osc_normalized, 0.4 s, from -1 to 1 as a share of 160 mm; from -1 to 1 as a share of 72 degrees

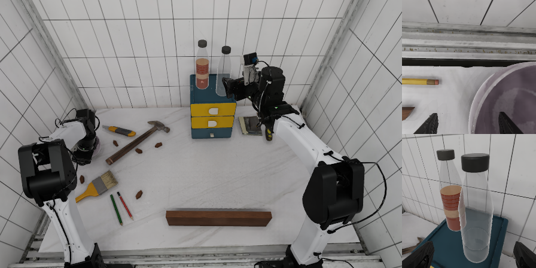R 549 -146 349, 89 43 -12, 44 -90 -1, 84. L 428 473 48, 9 47 -88, 99 2 12, 60. Camera -93 -14 805, 64 -1 -77, -2 -100 0

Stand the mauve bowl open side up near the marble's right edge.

[0.000, 0.000, 0.005, 0.000, 0.000, 0.000, -0.81, 0.000, -0.006, 0.004, 0.000, -0.001, 0.001, 1.00]
